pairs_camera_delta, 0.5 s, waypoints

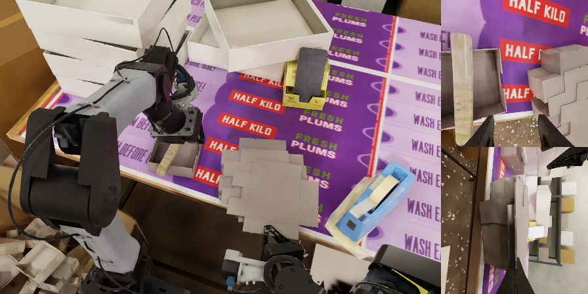R 98 168 727, -20 -62 76, 3 -78 -63, 1. L -64 -17 815, 37 40 84, 92 0 -40, 48. Camera 764, 0 -59 -81

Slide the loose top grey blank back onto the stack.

R: position x=+0 y=+0 z=+0 grip=-1 | L: position x=+52 y=+42 z=-2 rotation rx=-10.1 ry=+15.7 rz=-18.5 grip=+1
